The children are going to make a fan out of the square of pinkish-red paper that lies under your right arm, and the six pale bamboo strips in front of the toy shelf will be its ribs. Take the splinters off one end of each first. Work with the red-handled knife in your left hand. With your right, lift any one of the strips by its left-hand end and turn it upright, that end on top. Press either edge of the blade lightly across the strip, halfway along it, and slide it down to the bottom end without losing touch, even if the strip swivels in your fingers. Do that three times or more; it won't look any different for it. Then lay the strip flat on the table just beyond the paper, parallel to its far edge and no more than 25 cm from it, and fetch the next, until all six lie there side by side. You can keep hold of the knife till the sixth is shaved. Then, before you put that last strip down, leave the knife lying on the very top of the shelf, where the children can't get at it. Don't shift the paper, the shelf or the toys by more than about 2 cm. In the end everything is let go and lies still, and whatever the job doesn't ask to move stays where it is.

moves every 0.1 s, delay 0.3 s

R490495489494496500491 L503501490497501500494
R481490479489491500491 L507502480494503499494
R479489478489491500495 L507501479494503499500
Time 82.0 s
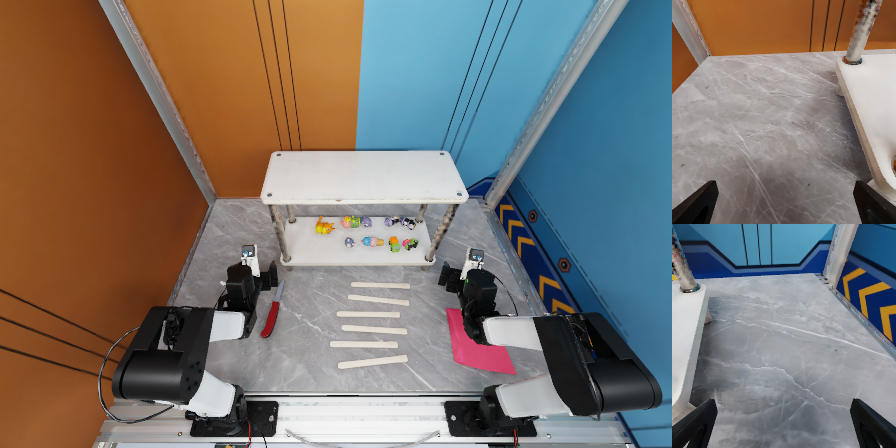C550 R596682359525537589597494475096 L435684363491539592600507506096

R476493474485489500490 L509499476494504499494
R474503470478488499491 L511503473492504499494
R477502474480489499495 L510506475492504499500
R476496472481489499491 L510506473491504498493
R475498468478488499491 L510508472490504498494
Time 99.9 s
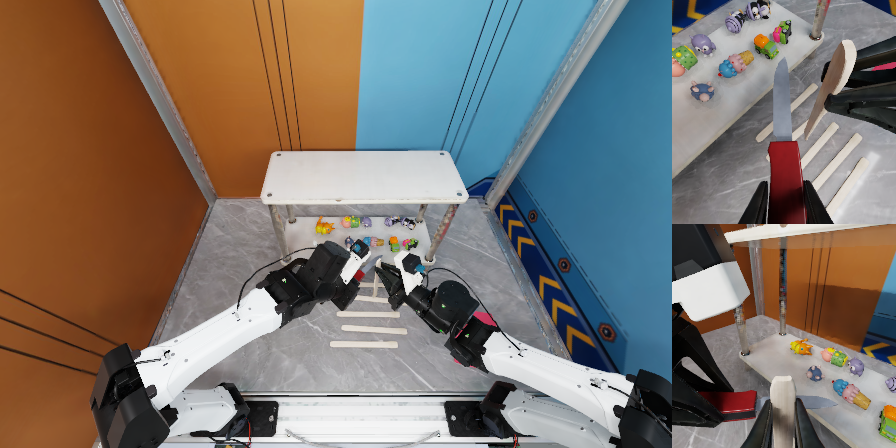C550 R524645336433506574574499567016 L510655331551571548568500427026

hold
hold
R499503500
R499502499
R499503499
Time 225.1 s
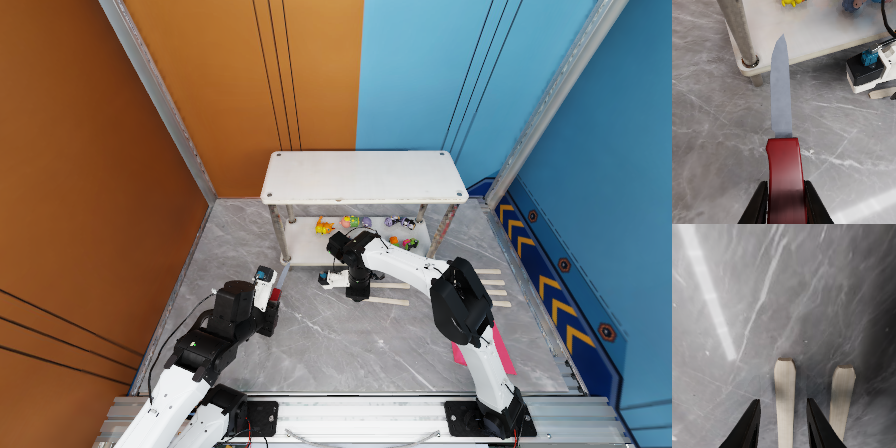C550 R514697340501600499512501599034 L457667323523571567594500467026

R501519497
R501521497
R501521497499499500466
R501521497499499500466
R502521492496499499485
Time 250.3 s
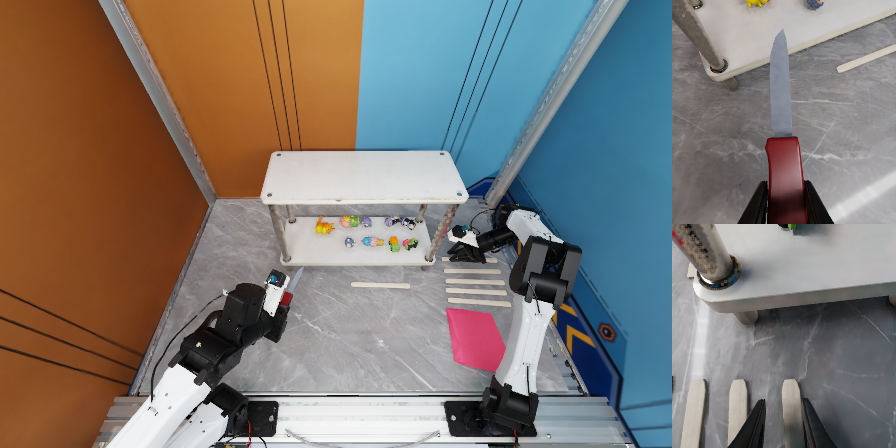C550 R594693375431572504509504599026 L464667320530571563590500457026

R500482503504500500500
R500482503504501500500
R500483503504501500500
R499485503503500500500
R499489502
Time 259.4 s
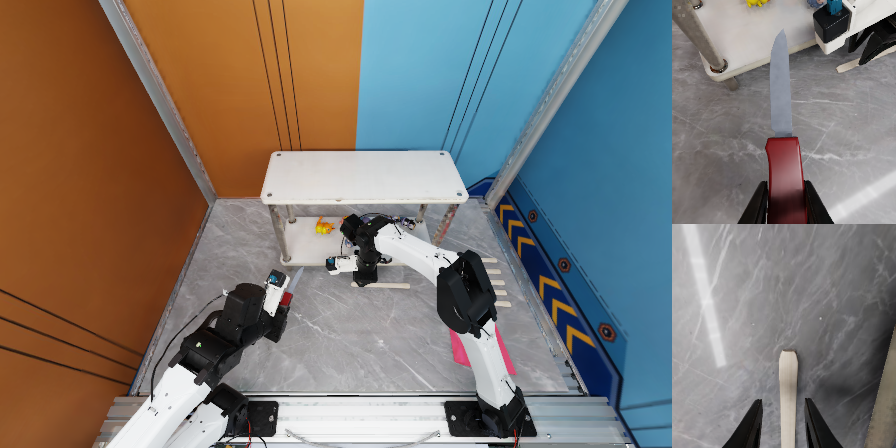C550 R518694350492600497503503600031 L464667320530571563590500457026

R496518505
R497519503
R499519501
R500520500
R500520500499500500469
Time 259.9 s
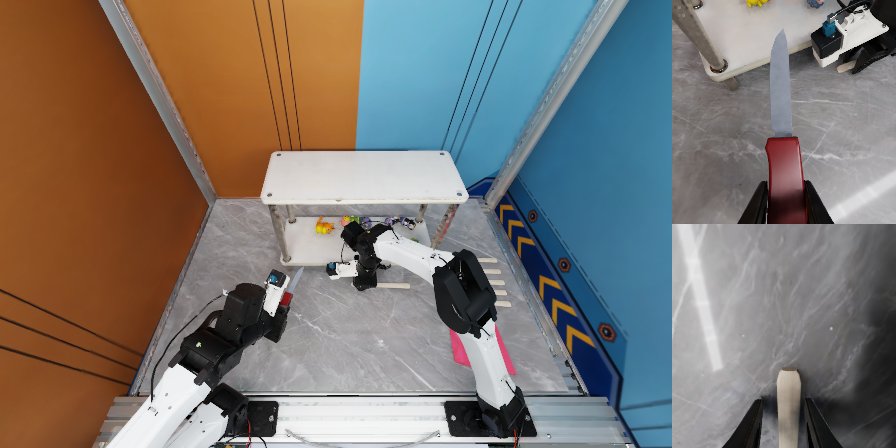C550 R518699351490600500503501600031 L464667320530571563590500457026

R500520500499500499469
R501520495497499499485
R502520494496499498485
R502520494496499498485
R501505495496499498490
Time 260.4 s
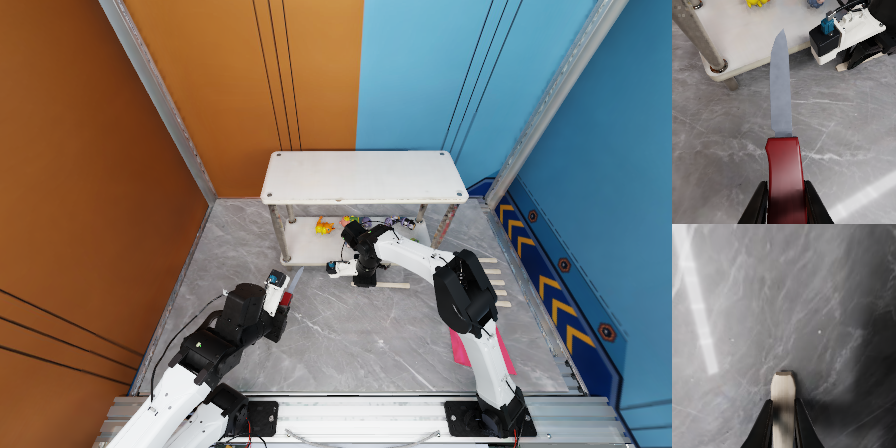C550 R517699352489599502503498600016 L464667320530571563590500457026

R500490495496499498490
R499475497497499498490
R500465490500502504490
R501461481503504510490
R503467477503505511490
R498456486508507517490 L508496502500502500490
R492451496511509522490 L515493503500504500490
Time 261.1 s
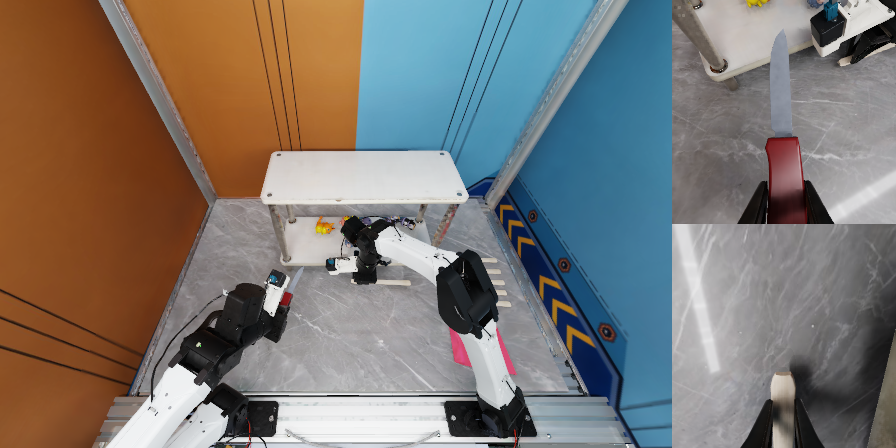C550 R519694349489599500504500600015 L464667320530571563590500457026

R493451497512511524490 L522489505500505499490
R492448498512511525490 L523481509503504498490
R493448502513512526490 L524476512504503497490
R492448504512511526490 L523475512505503497490
R493450504512511526490 L523476513504503497490
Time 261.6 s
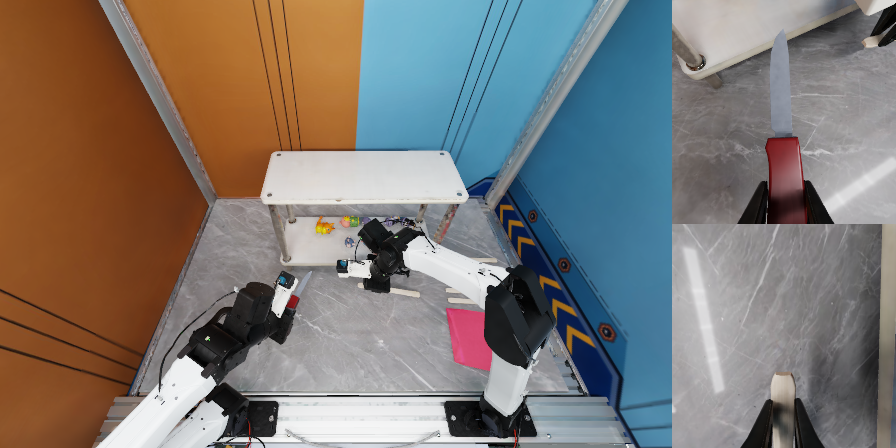C550 R521679341470595511513493599015 L470669319533575557586500450026

R493450504512511527490 L523477512504503498490
R494451504512511527490 L524478512504503498490
R493449505513511527490 L524478511504503498490
R493449506514511527490 L524478511503503497490
R493449506514511528490 L524477511503503497490
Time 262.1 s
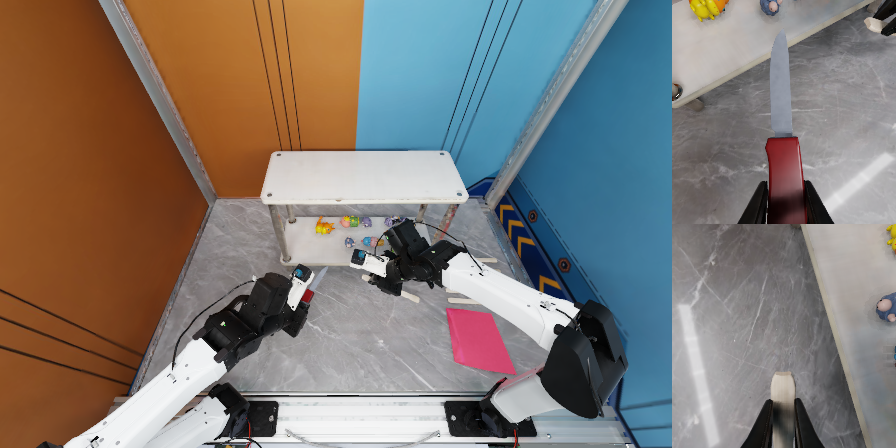C550 R523666338449581528529486595015 L479665321538574555582500443026

R495451506514511528490 L524477511503503497490
R496450508514511528490 L525478510503504497490
R496450508514511528490 L525479510503504498490
R496450508515511529490 L525479510502504498490
R498452507515511529490 L526479510502505498490
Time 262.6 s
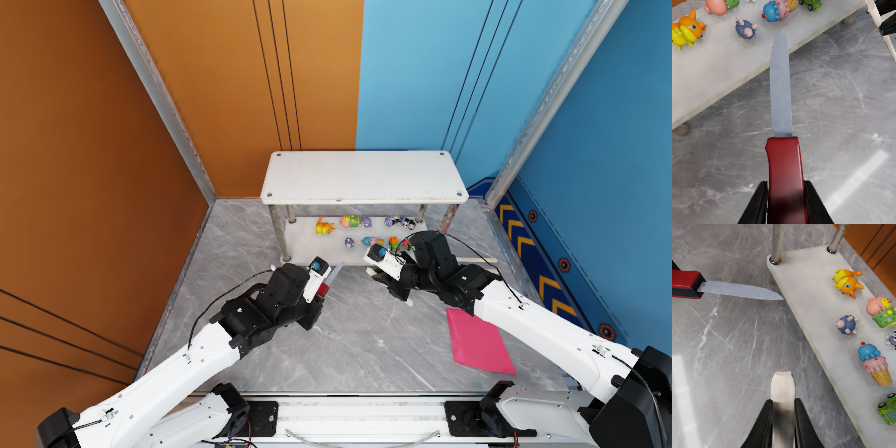C550 R523655336434561544545484588015 L489660324542574553578500437026

R499452507516512529490 L526479509502505498490
R500452508517512529490 L525481507502506498490
R500452507517512529490 L525482506502506498490
R499456507514509523490 L517485505502504499490
R500457506514509523490 L517486504501505499490
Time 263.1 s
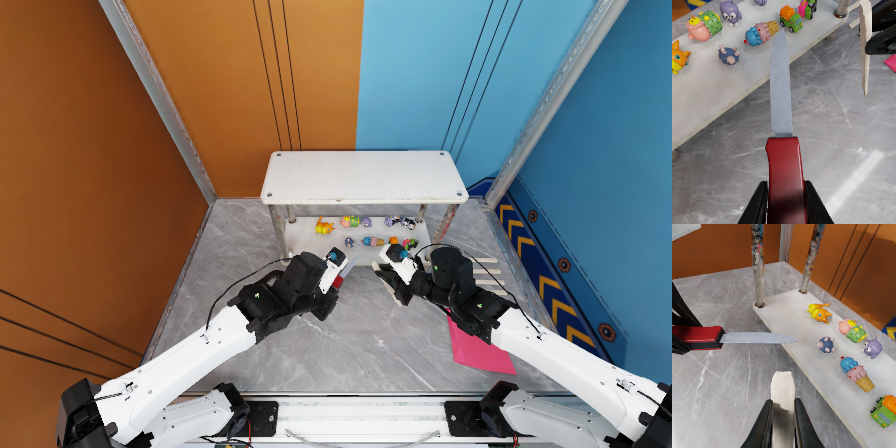C550 R524648336428537559559488580015 L498656327546573551574500433026

R501458505514509522490 L517486504501505499490
R503463502513509521490 L517486504501505499490
R503464503512507518490 L512490502501504499490
R503464504511506517490 L510491501500503499490
R503465503511506516490 L510491501500503499490
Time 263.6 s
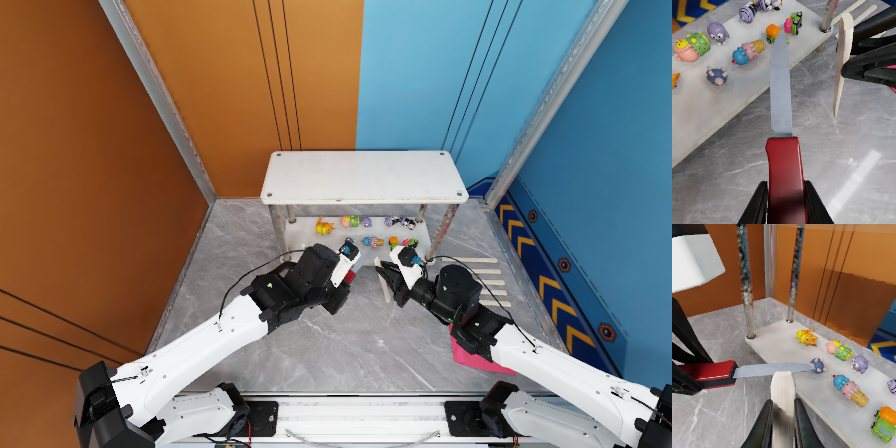C550 R524645336428518568567493573015 L505652329549572549571500429026

R503470501510506516490 L512490502500504499490
R503473501509506515490 L512490501500504500490
R503475502509506515490 L511490501500504500490
R503475502508505514490 L510491500500503500490
R502477502507504512490 L506493500
